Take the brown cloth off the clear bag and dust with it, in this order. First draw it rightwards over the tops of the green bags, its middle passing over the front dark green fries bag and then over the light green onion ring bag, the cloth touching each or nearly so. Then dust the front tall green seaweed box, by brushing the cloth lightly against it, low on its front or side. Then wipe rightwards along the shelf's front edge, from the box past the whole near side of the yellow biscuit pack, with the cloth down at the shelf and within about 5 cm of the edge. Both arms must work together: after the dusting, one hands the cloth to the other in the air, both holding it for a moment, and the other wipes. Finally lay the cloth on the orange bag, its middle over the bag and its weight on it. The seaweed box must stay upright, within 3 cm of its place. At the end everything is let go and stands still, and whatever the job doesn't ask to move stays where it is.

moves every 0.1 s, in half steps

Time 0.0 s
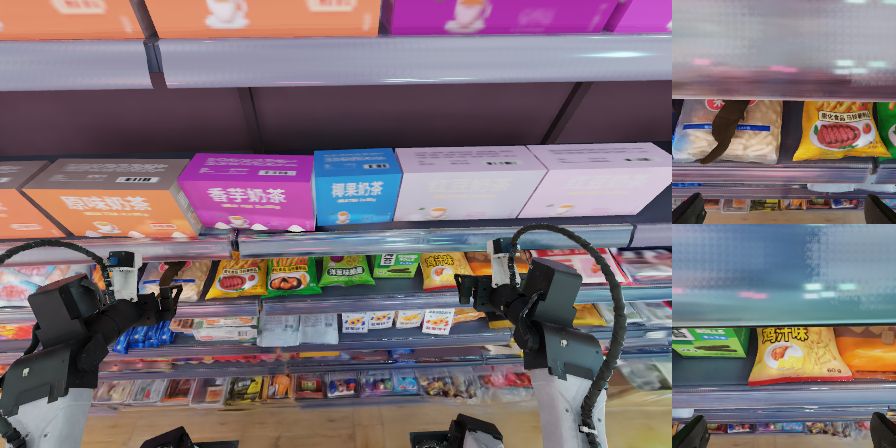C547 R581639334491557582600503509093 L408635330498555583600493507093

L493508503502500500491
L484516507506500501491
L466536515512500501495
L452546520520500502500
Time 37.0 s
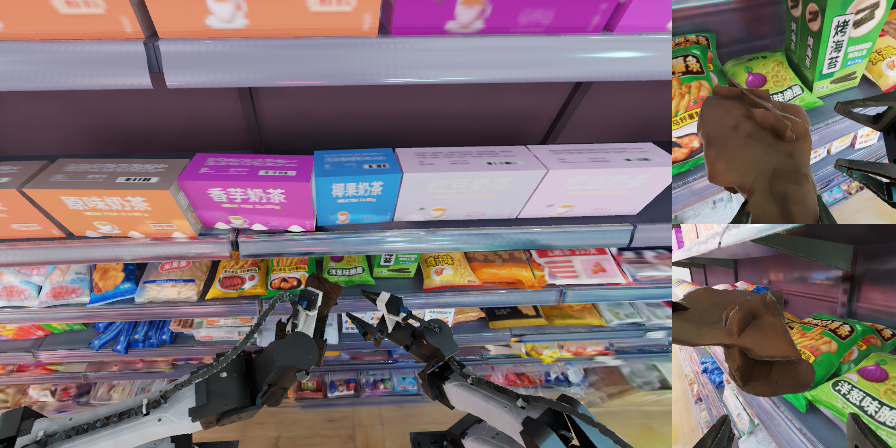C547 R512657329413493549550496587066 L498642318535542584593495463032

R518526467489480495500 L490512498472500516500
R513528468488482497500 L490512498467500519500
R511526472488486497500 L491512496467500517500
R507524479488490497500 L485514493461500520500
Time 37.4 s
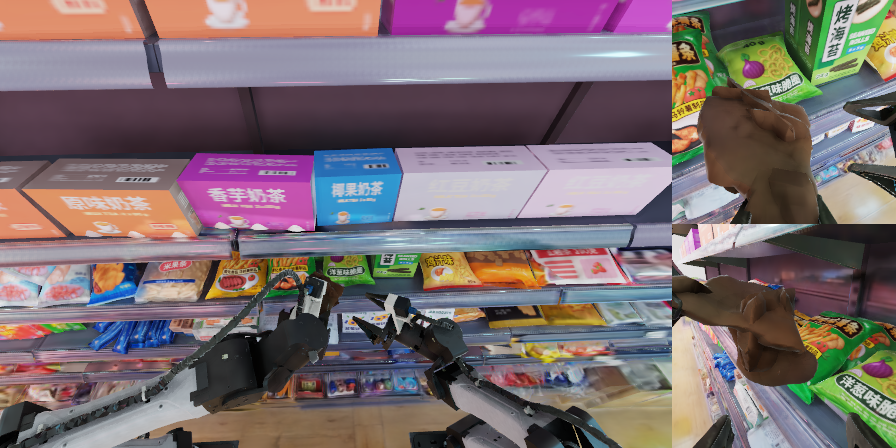C547 R515658326410494544544497590066 L499640319533554577593495464032

R502522482490492498500 L482518490455500525500
R501522486490494498500 L484514490453500524500
R501524488490496498500 L481518485453500524500
R502522490490498498500 L475526482460500522500
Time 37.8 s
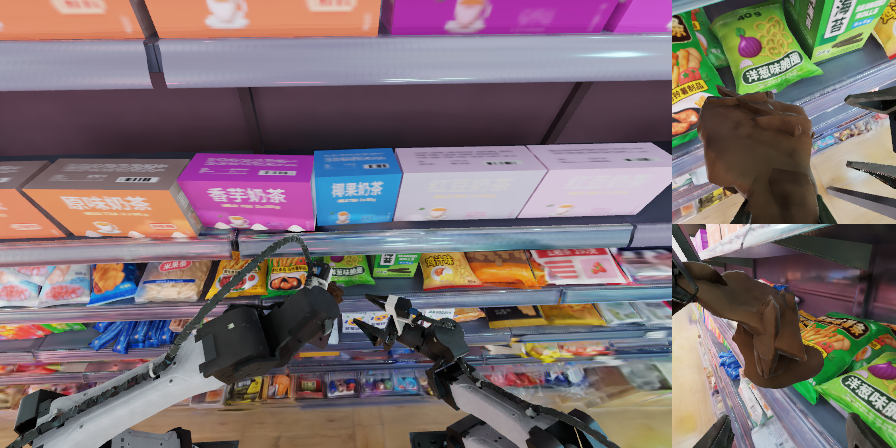C547 R515658325409494541542496591066 L499638320529568567593495465032

R502522492490498500500 L475526482467500519500
R502520492490500500500 L475526484478500515500
R501512496494500499500 L480520487485500511500
R500504498 L485516493492500508500
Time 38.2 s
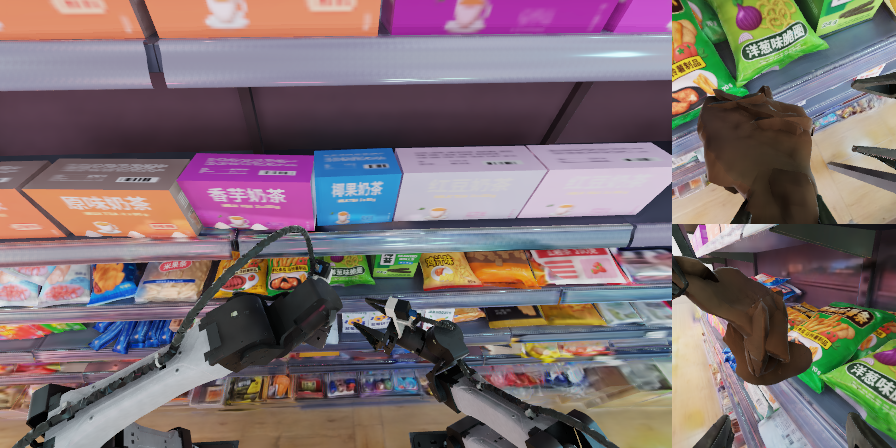C547 R515661324409497541541500591066 L498641318525577558593497465032

L488512497494498507500
L490508500497498505500
L494506501
L496504501
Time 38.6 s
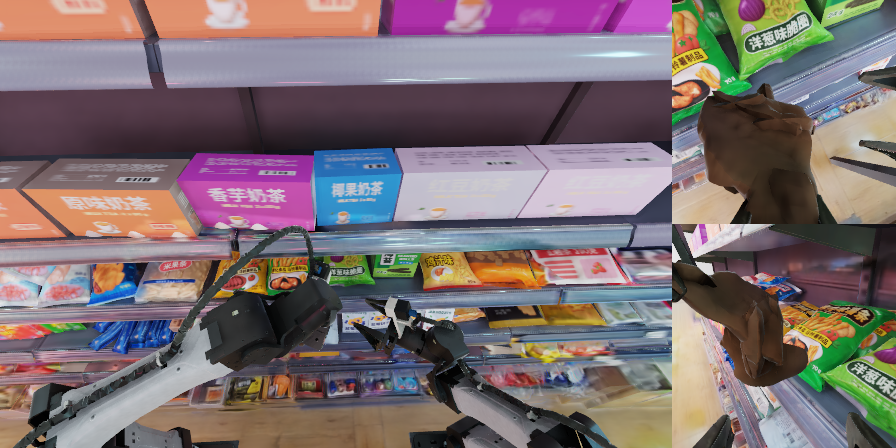C547 R515661324409497541541501591066 L497642317523579557594498465032

hold
hold
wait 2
R485494501498496498500
R469492501497492493500
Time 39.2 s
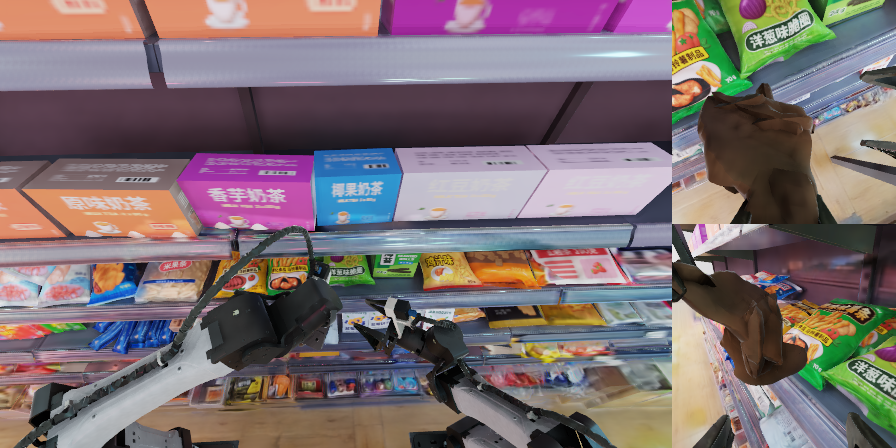C547 R514661324408498540540502592066 L496642317522579557594498465032

R443486507496488489500
R434480512497488487500 L500500502500500498505
R437490516495492485500
R450506521493498486500
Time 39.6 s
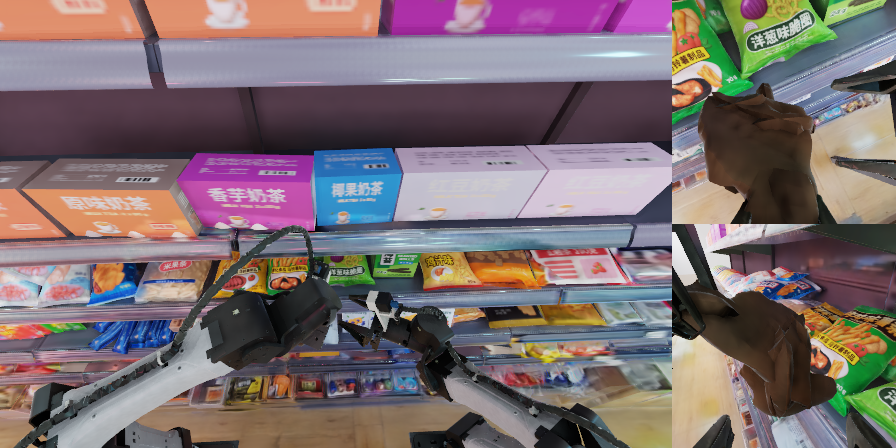C547 R506657323405502533533500595066 L496642317522579557594498466032

R460516524494502490500
R466514523495504493500
R472506522
R475494519
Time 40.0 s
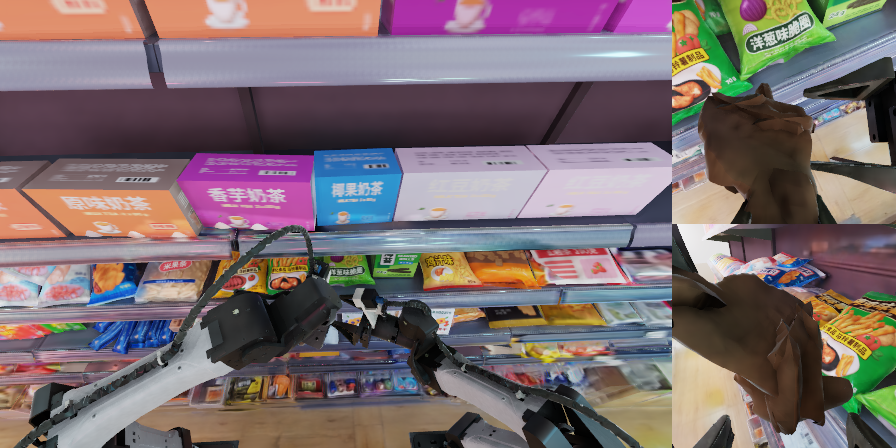C547 R500660325406508532532503595066 L496642318523579557594498465032

R481490518
R482492516
R480490516
R478490515
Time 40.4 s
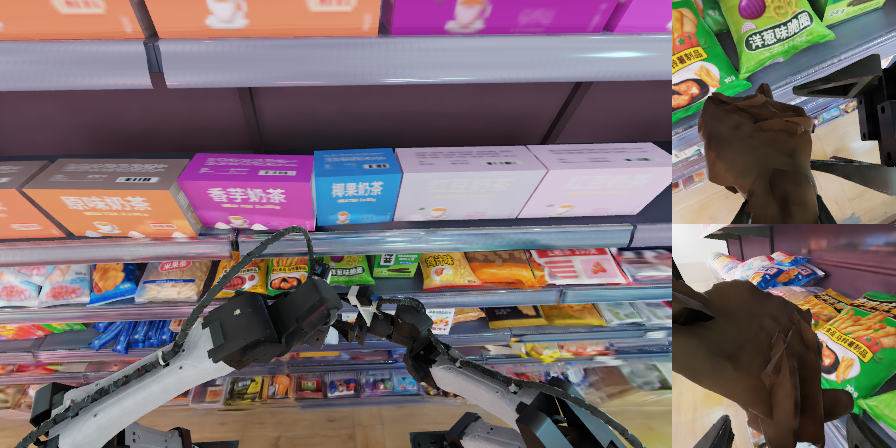C547 R498660326406509532533503594066 L497643318523579557594498465031

R480488514 L498496498
R487488513506502501495 L498496498
R491486510508502502495 L498496500
R492486508508500502490
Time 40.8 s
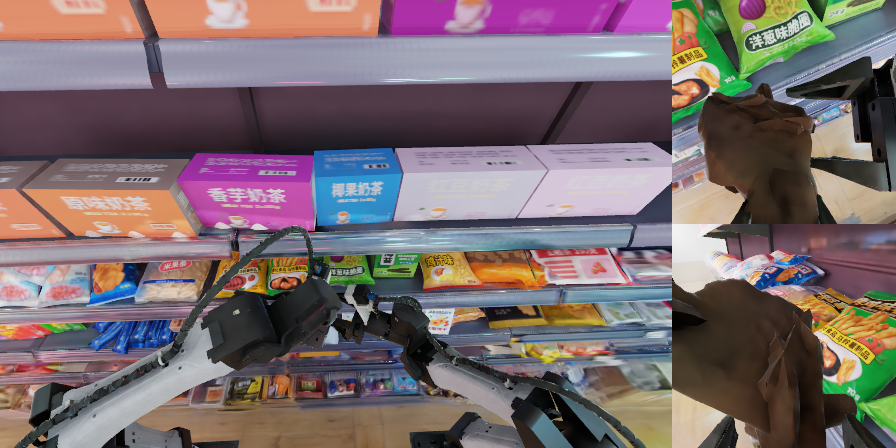C547 R497661327406509533533503594060 L496642318523579557594498465031

R492486508506500501490
R492486508505500503490
R494488507505500503490
R497492503503500503490
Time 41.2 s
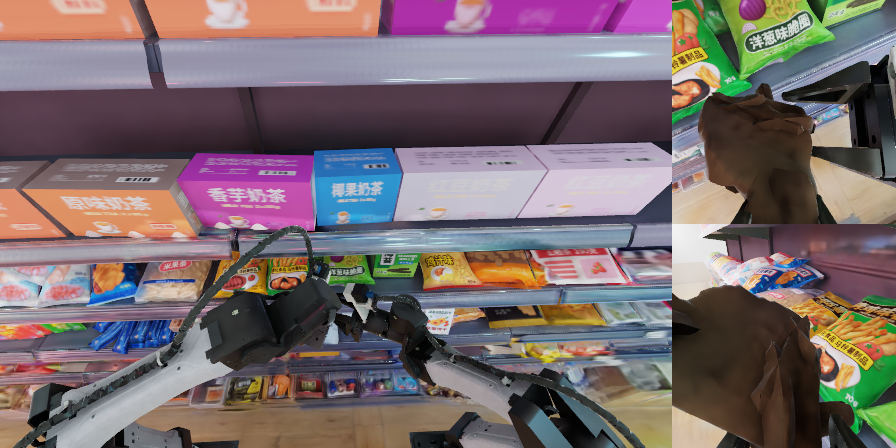C547 R496660328406508533533502594045 L496642318523579557594498465031

R498494502504500501490
R498494500502500500490
R500496500502500500490
R502498502500502500490
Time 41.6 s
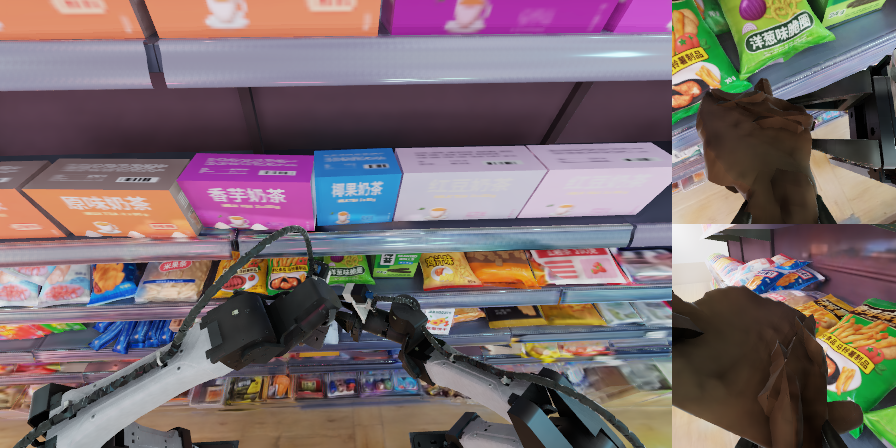C547 R495659328406508532532501595030 L496642318523579557594498465031

R502498502500502500490
R502500502500502500490
R502498502500502500490
R502500500500500500490
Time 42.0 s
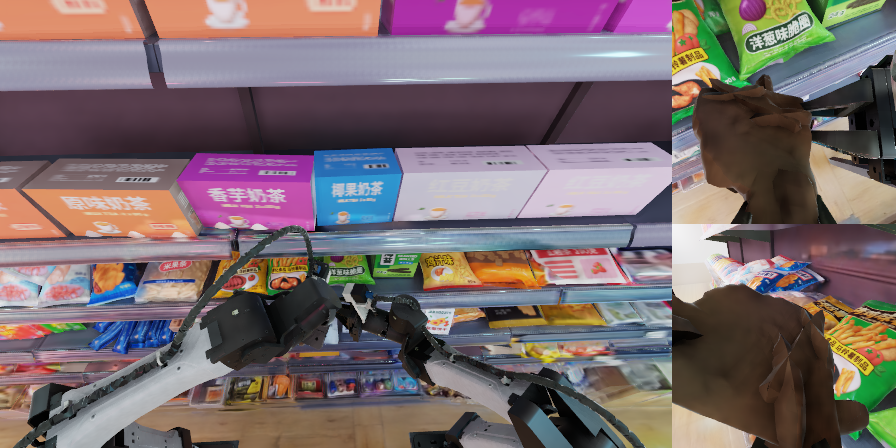C547 R495659328406507532533501595016 L496642318523579557594497465031

R502502500498502500492
R502502500498502500493
R502502500498500500495
R502502500498502500495
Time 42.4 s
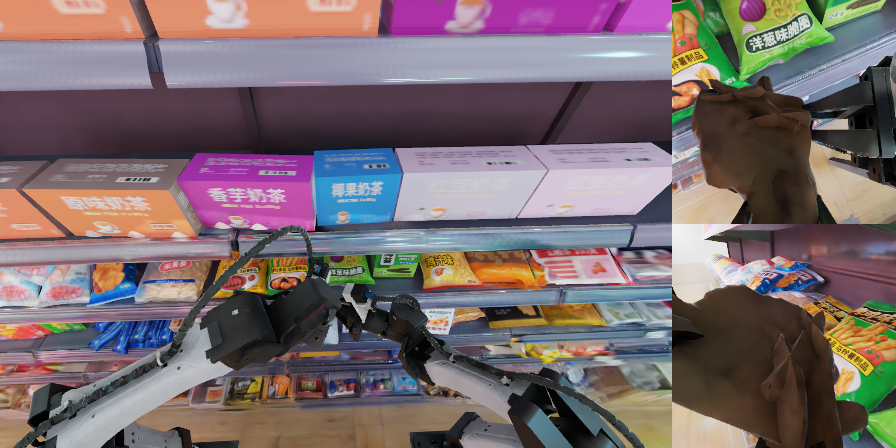C547 R495659328406507532533501595015 L496642318523579557594497466031

R502502500498502500505
hold
hold
hold
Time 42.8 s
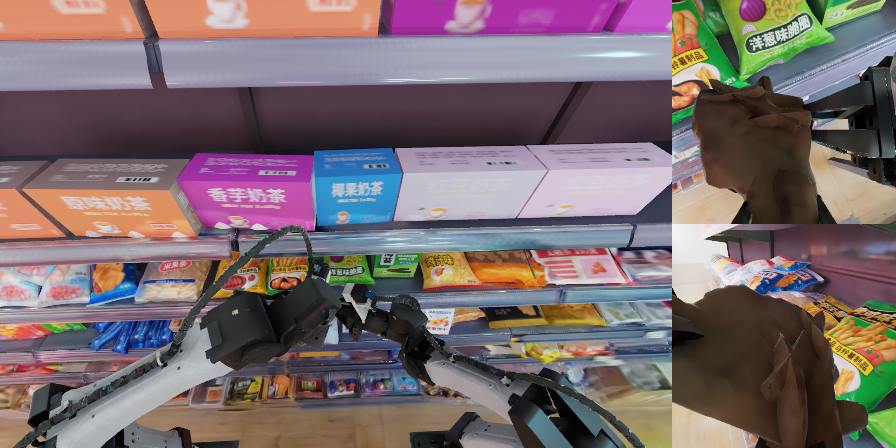C547 R495659328406507533533501594015 L496642318523579557594497466031

hold
hold
hold
L498500498500500502540
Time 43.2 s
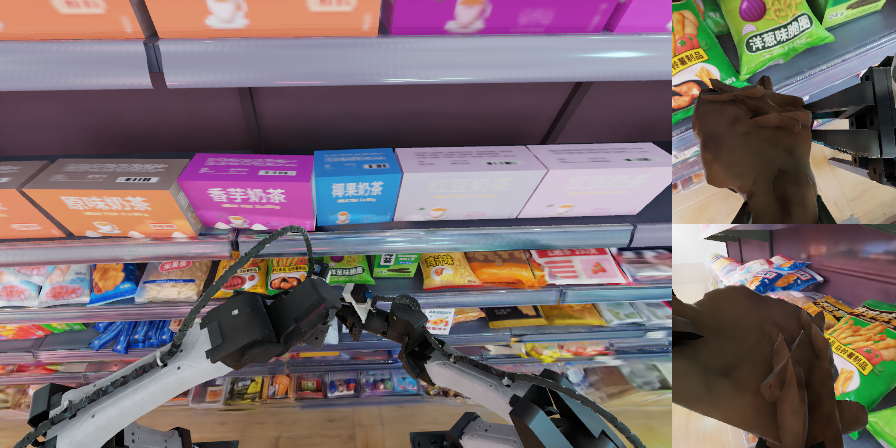C547 R495659328406508533534501594015 L496642318523579557594497466040

L498500498500500502540
L500500498500500500527
R497500495 L504498501500500498505
R497498493 L503496503
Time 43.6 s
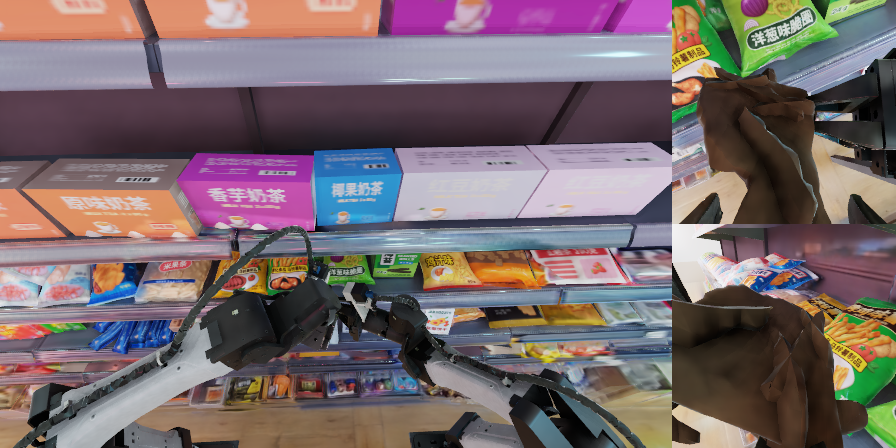C547 R496659329407508535535501594015 L496643317522579557594498466074

R497498493 L503496503
R497498495 L506496501
R499500496 L506496501
R499498496 L504498501
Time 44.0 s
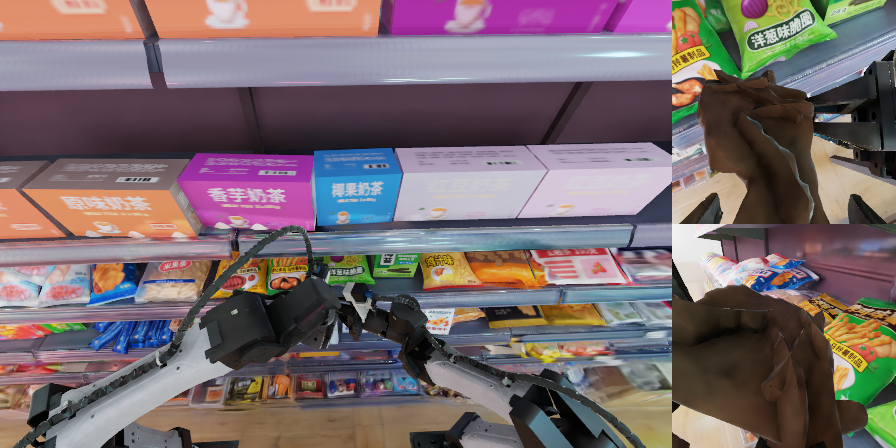C547 R496659329407508535535501594015 L496642317522579557594498466074

R499500496
R499500496 L494496490507504497500
L486492480512506494500
L469486466523512489500
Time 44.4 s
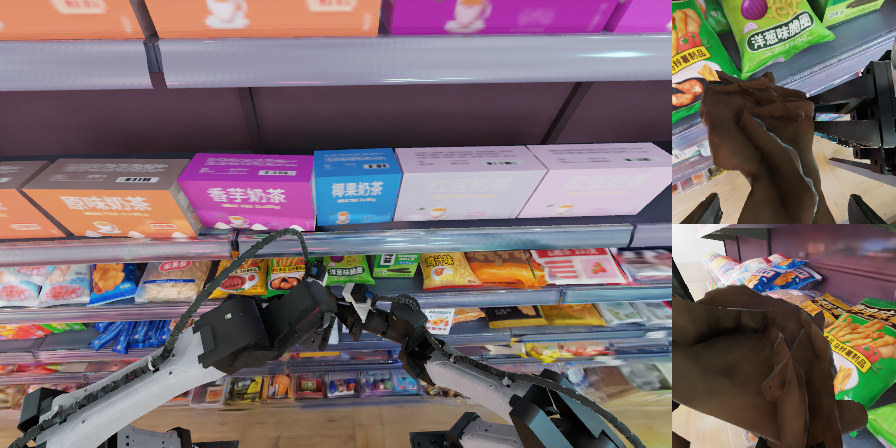C547 R496659328406508534534501594015 L494642316525577558593497464074

L458480458532518485500
R508496502502506500500 L462484471537522480500
R516494502502512500500 L470486489540524476500
R534486504502524502500 L485498511540526476500
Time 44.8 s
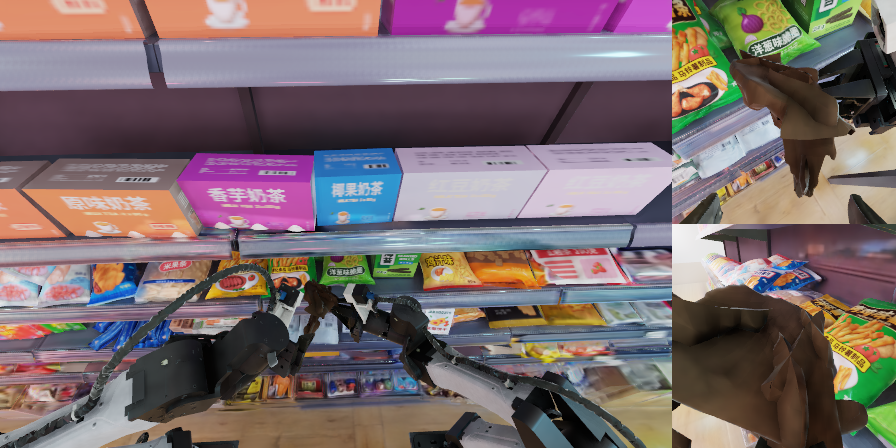C547 R497658328407507535535501594015 L486640308540564566588494453074

R549480509502536502500 L496504519538530476500
R558480513500548500500 L501504525539532474500
R564486517496554499500 L503500521540536470500
R569498520493558496500 L507494516540540468500
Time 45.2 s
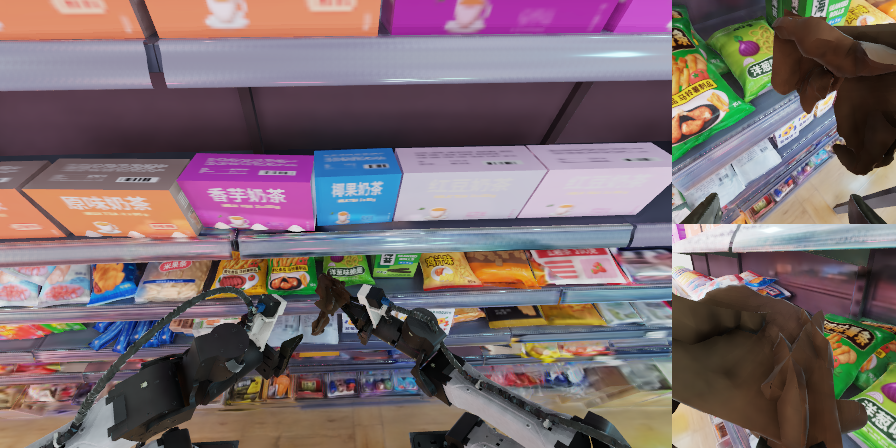C547 R504651327414501552552498586014 L481644311554548569581492442074

R576508526491562496500 L509490514541542466500
R580516528489562495500 L512486509540544468500
R582518527489564493500 L514488503540544470500
R584518525489564493500 L517482498534538477500
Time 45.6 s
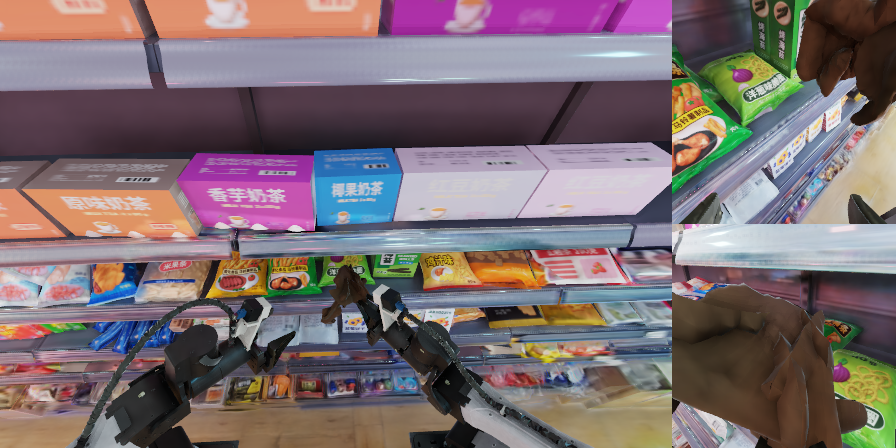C547 R514648329431500572572499569014 L478646314568530567572491431074

R587516524491564494500 L520478492529534480500
R589516522491566494500 L521476490522526486500
R592516521491566494500 L516484491514518491500
R588514518491562494500 L512490492510512494500
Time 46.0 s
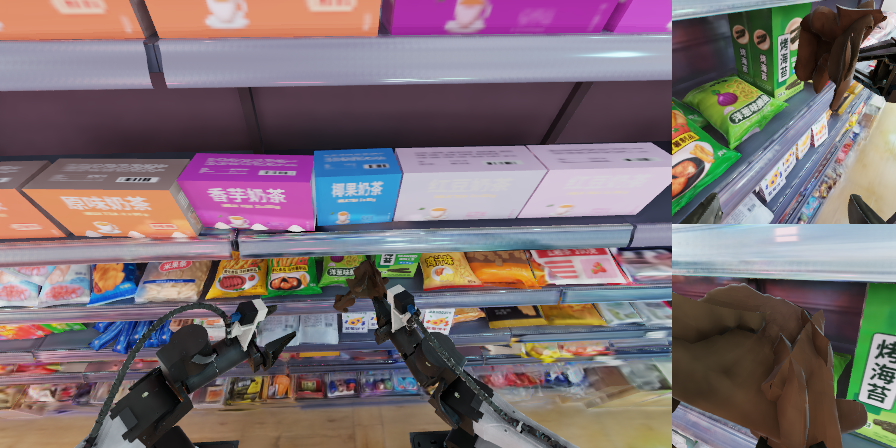C547 R523647331450501586586500550014 L479643313576520562564493424074

R582512517493558494500 L508498494507508497500
R571510514495550495500 L505504497504504499500
R559506509495542495500 L502506498
R552504508497536497500 L502506498
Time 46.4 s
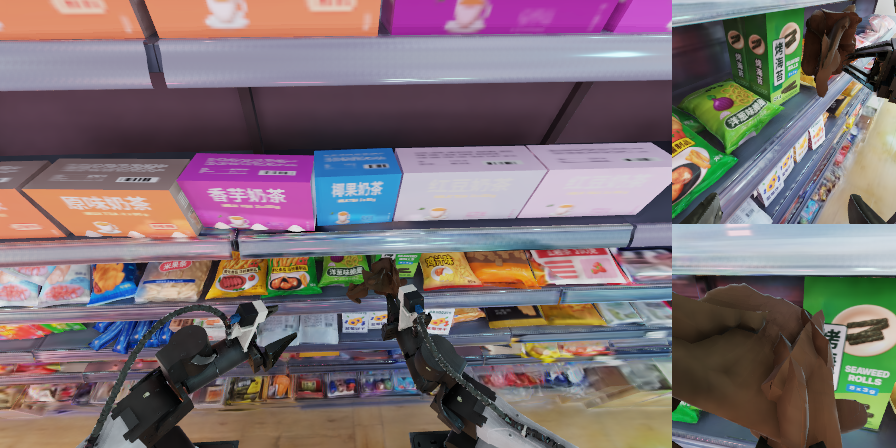C547 R533647333470502595595499530014 L480643312577518561563494422074

R544500506497530497500
R536498504498526498500
R532496503498522498500
R524494501498516498500
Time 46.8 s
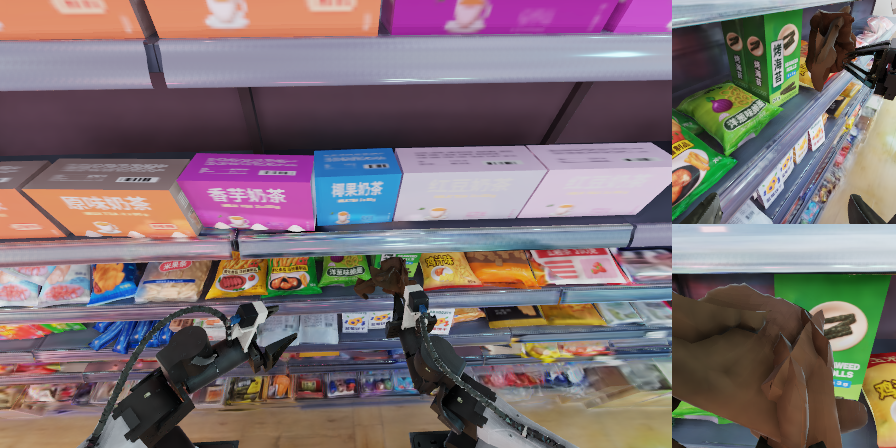C547 R538648334482503598598499518014 L480643312578517560562494422074

R524494501498516498500
R524492501498518498500
R520492501498514498500
R514492501498512498500
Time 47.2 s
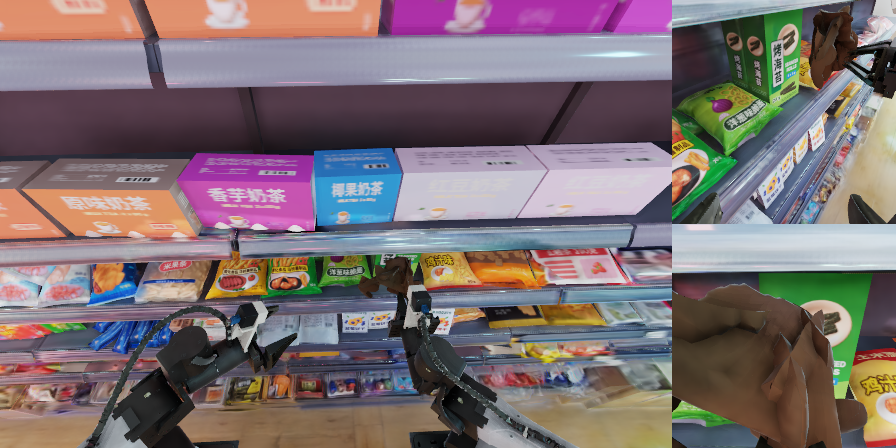C547 R541648334487503599599498513014 L480643312578517560562494422074

R510492500500508498500
R508490500500506500500
R506490501
R506490501
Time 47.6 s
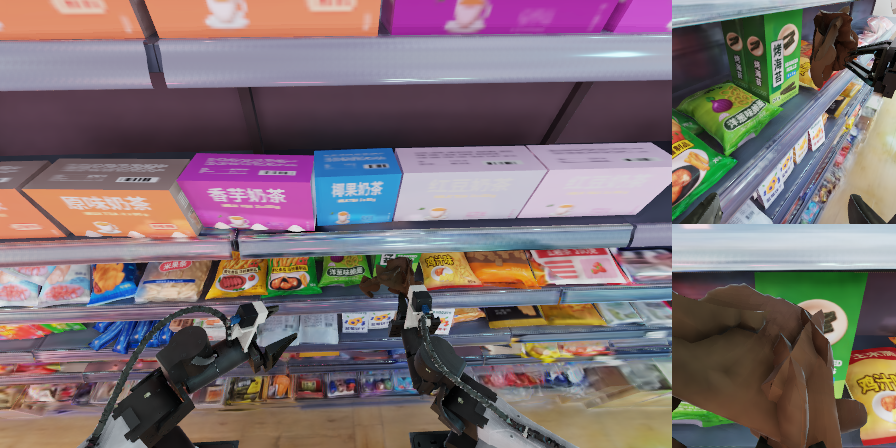C547 R541648334488503599599498512014 L480643312578517560562494422074

R504490501
R502492500
hold
hold
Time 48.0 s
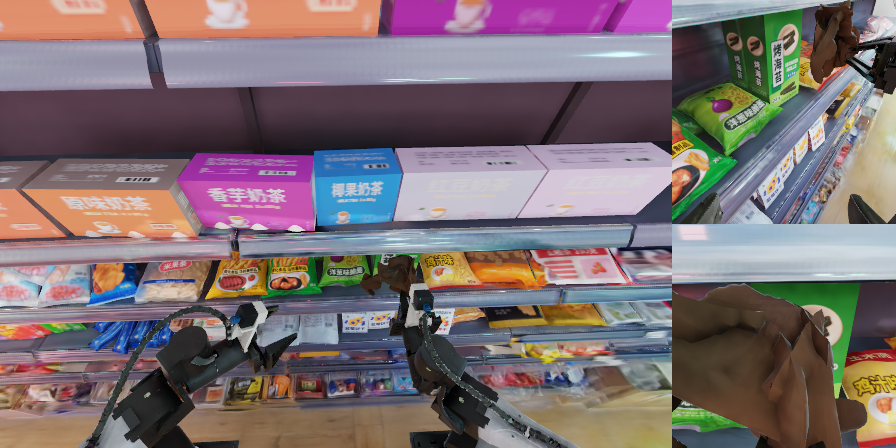C547 R542646334490503599599499510014 L480643312578517560562494422075

hold
hold
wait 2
R499504504499500494500
R501510506499500487500
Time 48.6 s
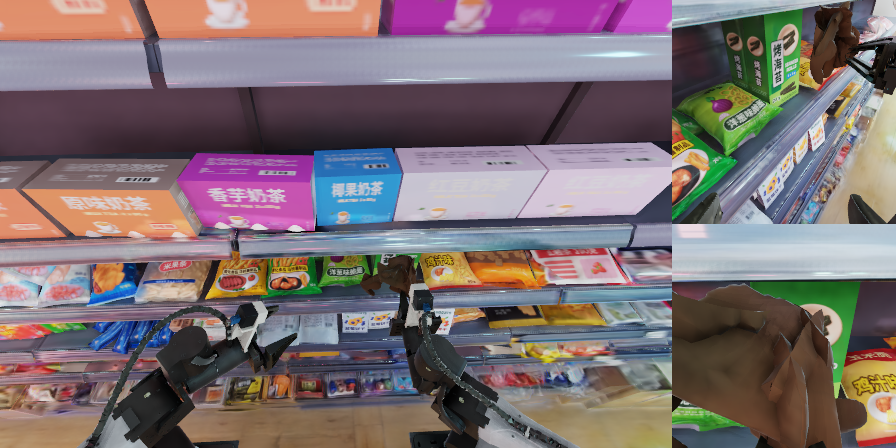C547 R542647334490503599599498510014 L480643312578517560562494422075

R503520515498502475500
R505528522496502462500
R507536530497504452500
R505538530498502446500
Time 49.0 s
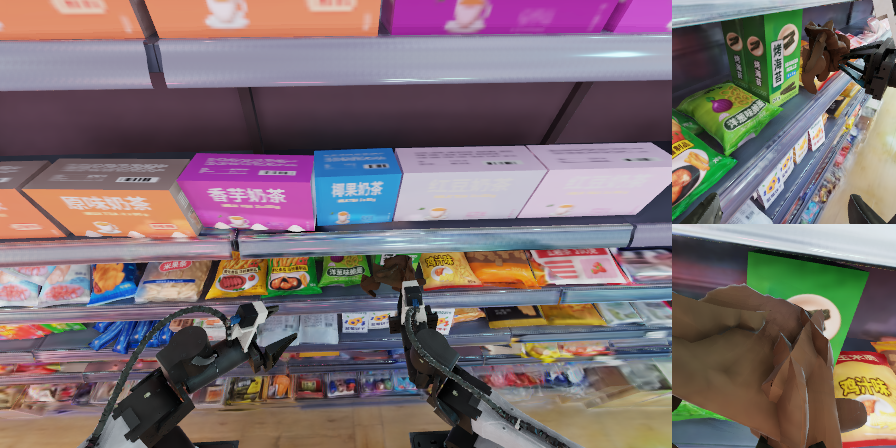C547 R544650337494507600598484507014 L480643312578517560562494422075

R504538530498500444500
R506540528499500442500
R506538528498500444500
R507538524497500448500
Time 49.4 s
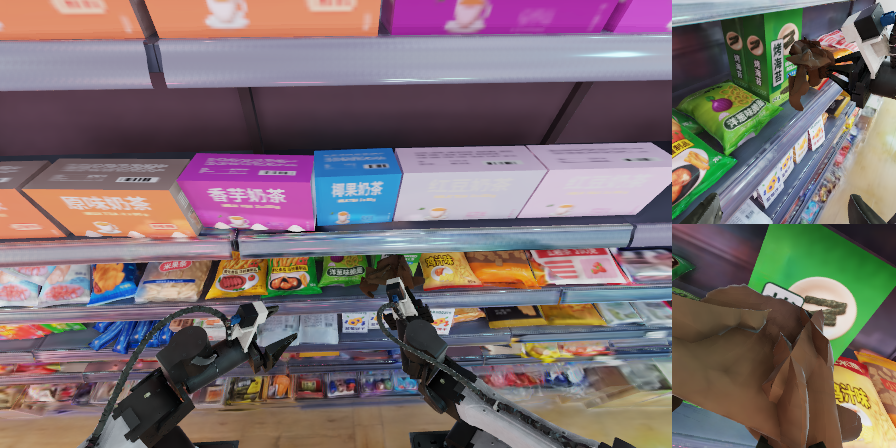C547 R546657342499513599588454507014 L480643312578518560562494422075

R504530517499498459500
R505524513502498466500
R506520512502498472500
R508520510502498474500
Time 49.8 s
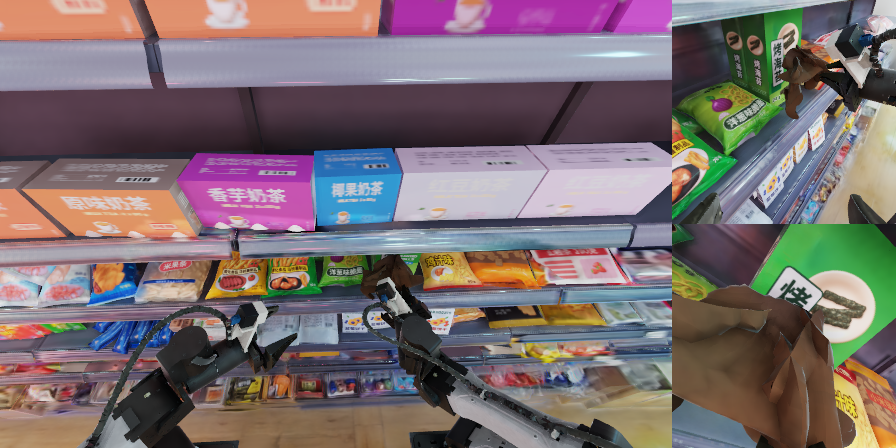C547 R547660345502514599579439507014 L480643312578518560562494422075

R508520510499500475500
R506518508500500482500
R505520507500498482500
R506518508500500482500
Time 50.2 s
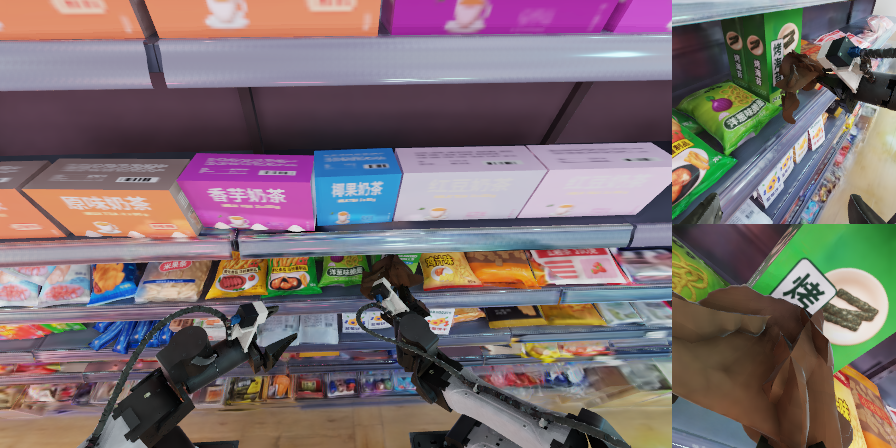C547 R547662347504515599572431508014 L480643312578518560562494422075

R507514504501500486500
R506514501502498492500
R507508497
R509510498
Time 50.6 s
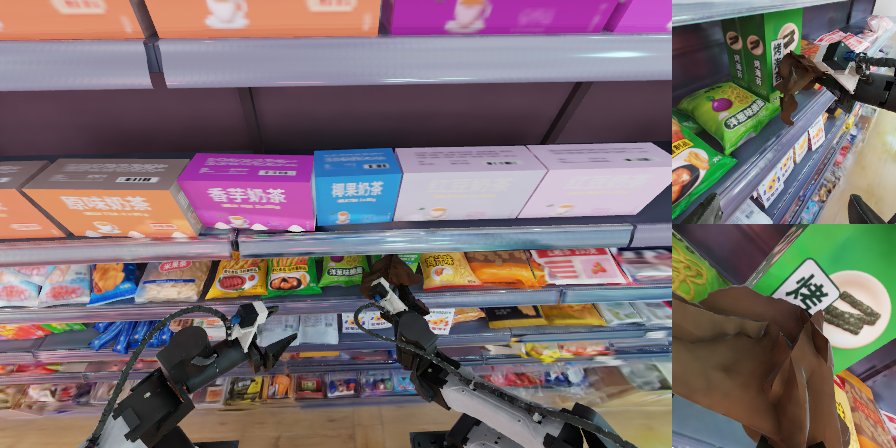C547 R547662347504514599570429507014 L480643312578518560562494422075

R507512497
R507512497
R505510497
R500504498
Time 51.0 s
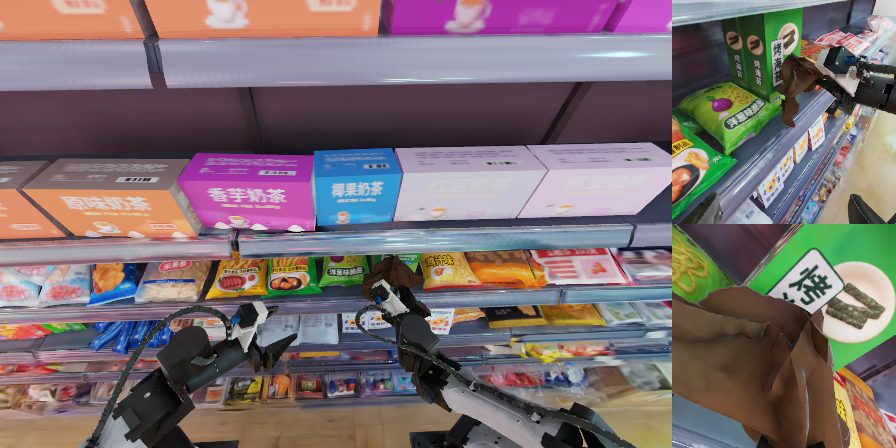C547 R548663347504514599569428508014 L480643312578518560562494422075

hold
hold
hold
hold
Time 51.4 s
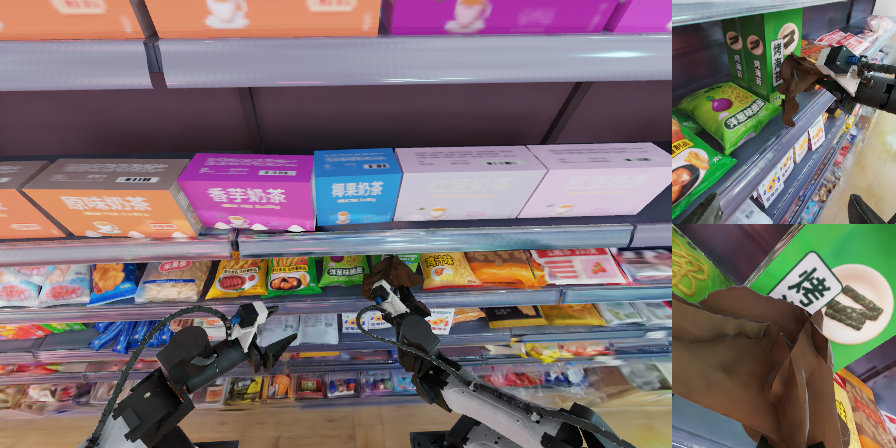C547 R548663347503514599569428508014 L480643312578518560562494422075

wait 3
R505508503
R511514507
R526524512
R538528515
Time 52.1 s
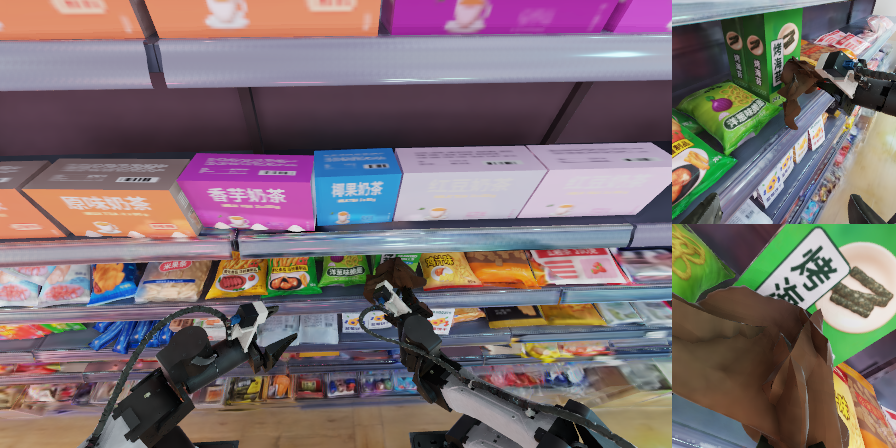C547 R552667348505515599569428508014 L480643312578518560562494422075

R557520513
R567508511502496502500
R544494506503494503500
R540484503505490503500
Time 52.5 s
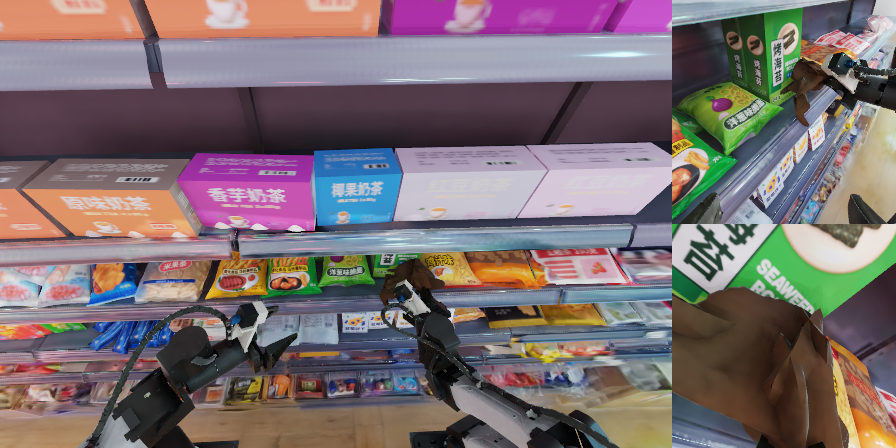C547 R564670349509516598570429506014 L480643312578518560562494422075

R545490502504488501500
R547498500502492500500
R549500501500490500500
R547500500500486500500
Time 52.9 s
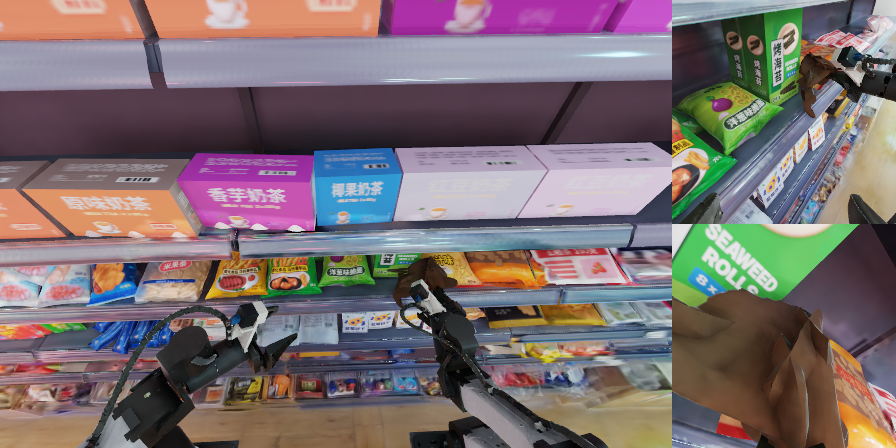C547 R575669350509515599571429504014 L480643312578518560562494422075

R545498500500488500500
R545500500498488500500
R545500502498486500500
R543502502498488500500
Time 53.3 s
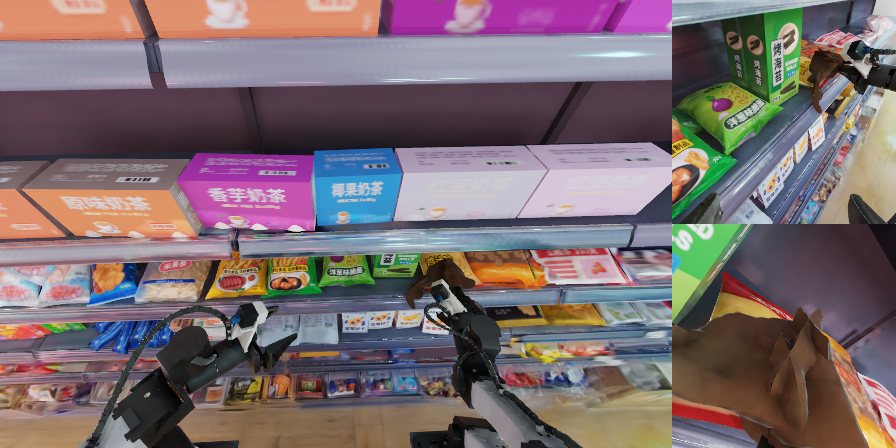C547 R587669349510514598571430503013 L480643312578518560562494422075

R549502503498488500500
R550498507498486500500
R547490509502486498500
R552478514505486497500
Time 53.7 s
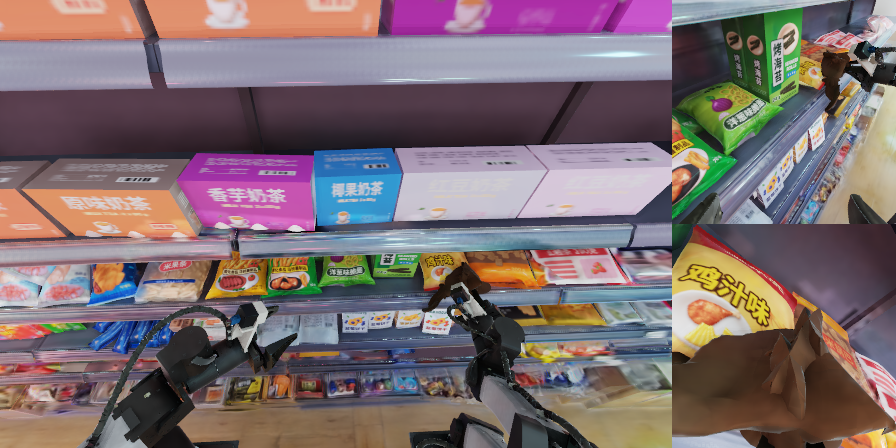C547 R598673348510519598573432506013 L480643312578518560562494422075

R554470516507486495500
R552468514509486496500
R557470513509488496500
R563480512507488497500
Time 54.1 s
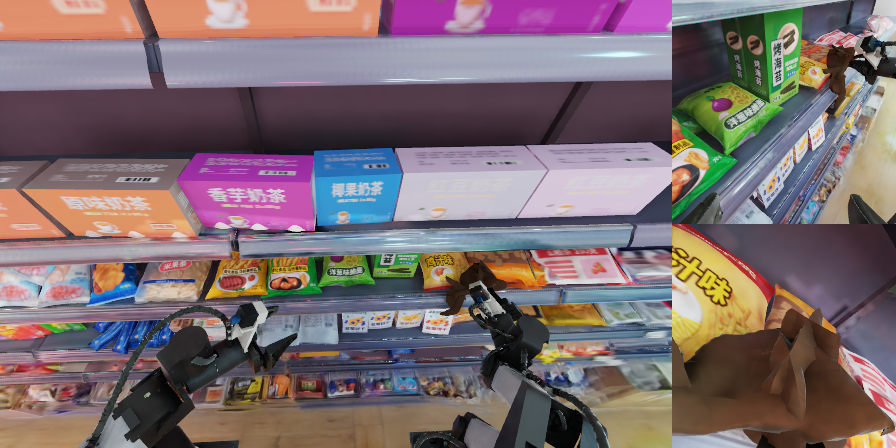C547 R608671349508517598573431506013 L480643312578518560562494422075

R557480513505490497500
R560480514505490497500
R563478512505488495500
R561482510503490497500
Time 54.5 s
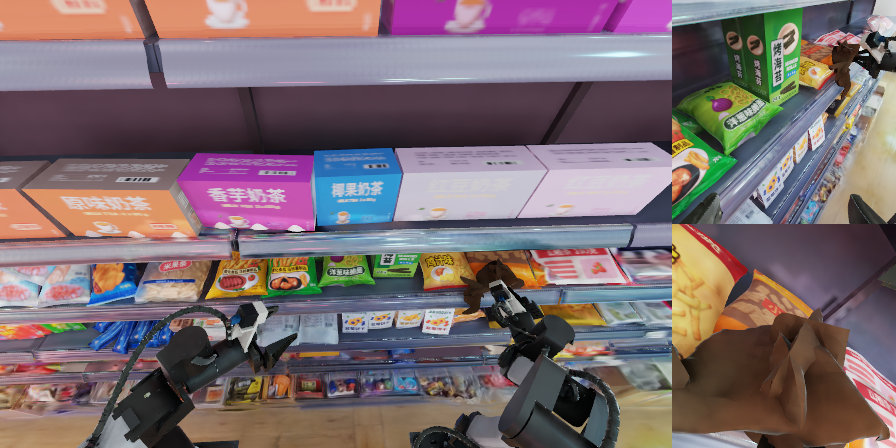C547 R622671350508516598573432505013 L480643312578518560562494422075

R565484511503490497500
R561486510503490497500
R561492510502492498500
R555492509500492498500
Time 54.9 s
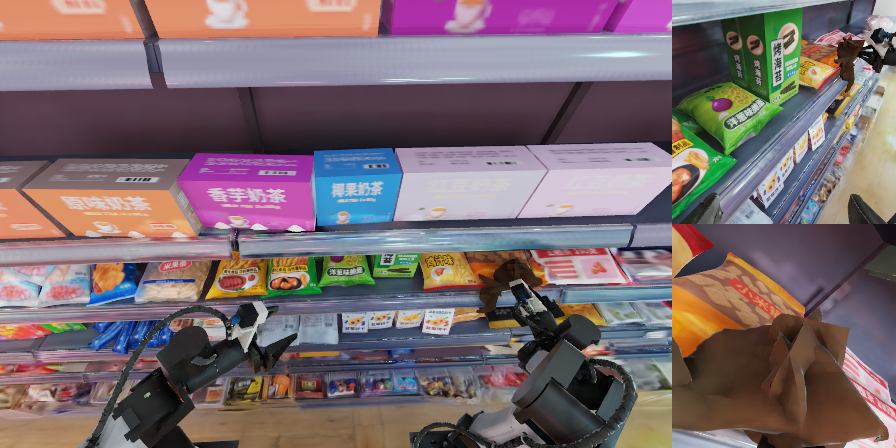C547 R633670351507515599573431505013 L480643312578518560562494422075

R543492508500492498500
R539492509500492500500
R531498507500494502500
R525504506497494503500
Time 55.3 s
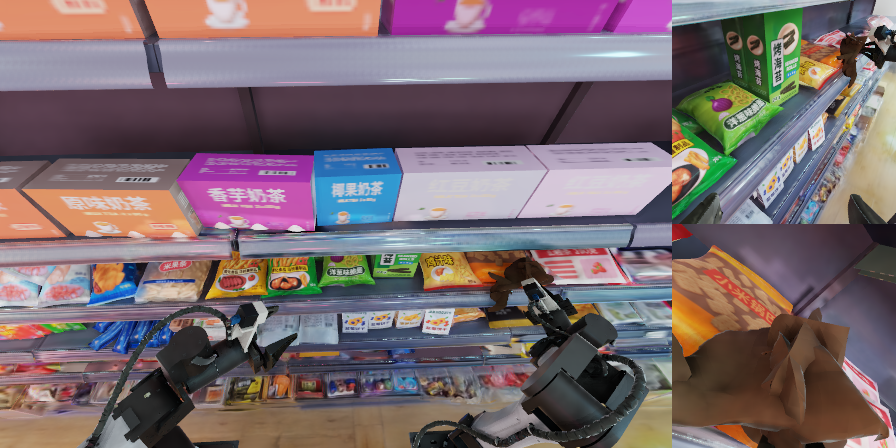C547 R640668352506513599571430505013 L480643312578518560562494422075

R521504505497496503500
R521502505497496503500
R521504507497496505500
R521506507497498505500
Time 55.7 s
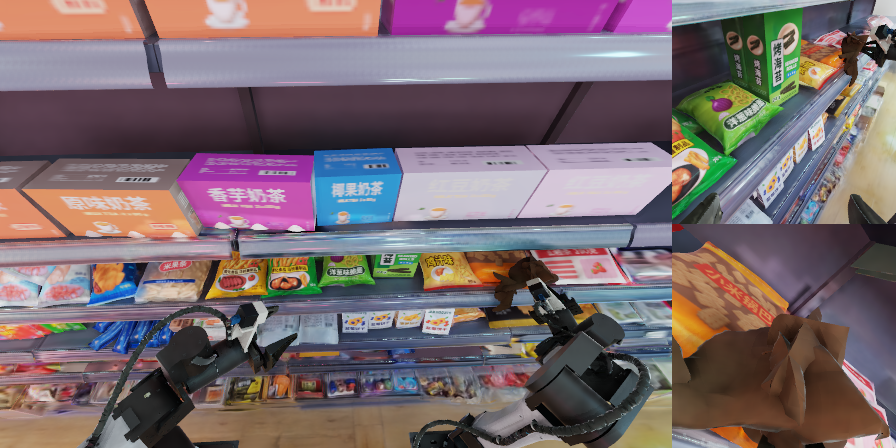C547 R643668352505512599570429505013 L480643312578518560562494422075

R519508504497498505500
R514508503497498505500
R511506505497498505500
R507504506497498505500
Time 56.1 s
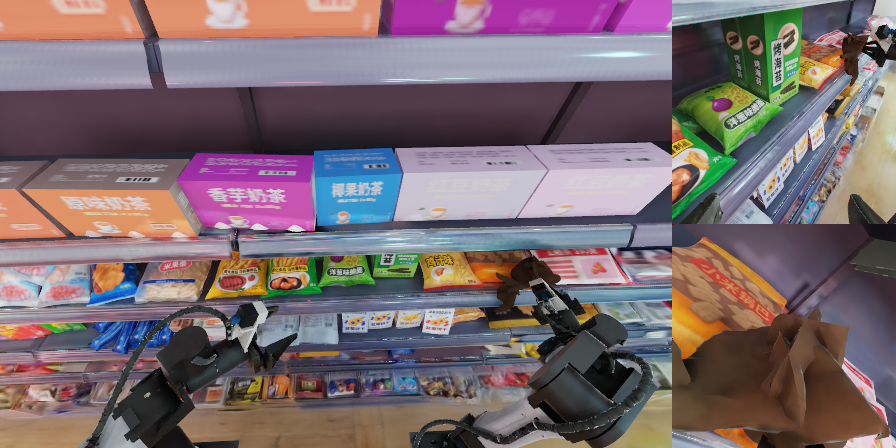C547 R645668352505513599571429505013 L480643312578518560562494422075

R505504505497498505500
R505506505497498505500
R505506505497498505500
R503506503
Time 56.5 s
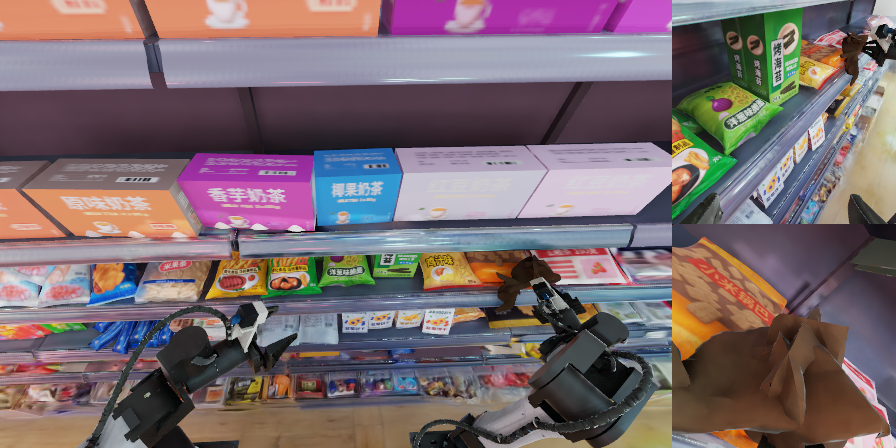C547 R645668352504513599571430506013 L480643312578518560562494422075

R502506500497498503505
R500504500
hold
hold
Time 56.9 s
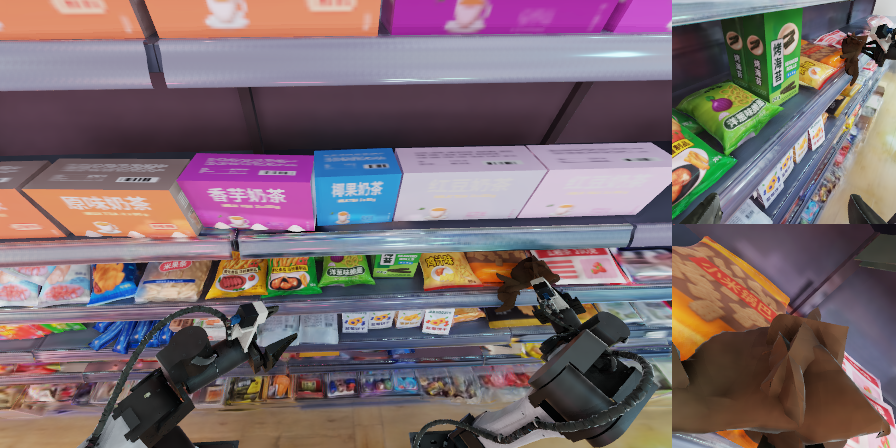C547 R645669352503514599572431507013 L480643312578518560562494422075

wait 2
R500492498503502503500
R501486496506502508500
R498470491514506520500
R497454485520508529500
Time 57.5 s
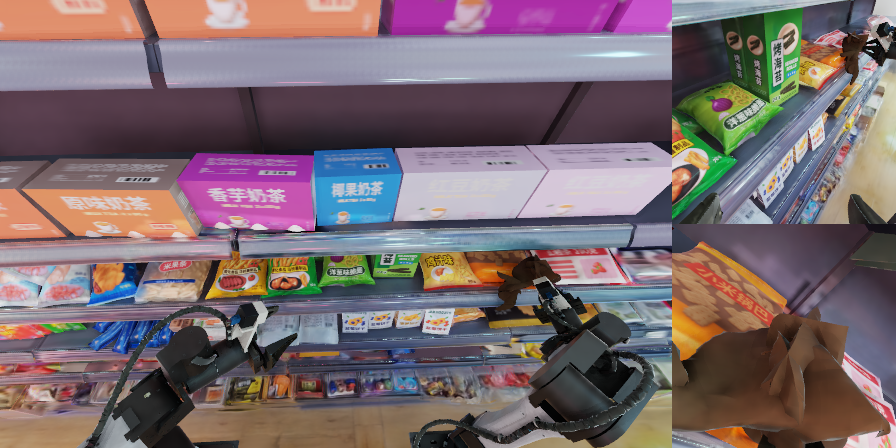C547 R646668352504513599574433506013 L480643312578518560562494422075

R492442482524510538500
R490432479527512543500
R488424483533512542500
R487420487535512543500
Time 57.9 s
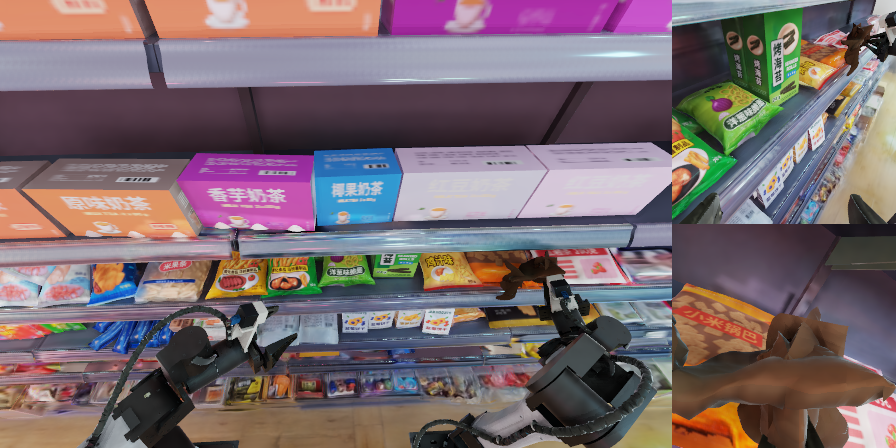C547 R644662351506503600588452496013 L480643312578518560562494422075

R483428494537510543500
R480428499539508544500
R476430507542506542500
R477432511542508542500
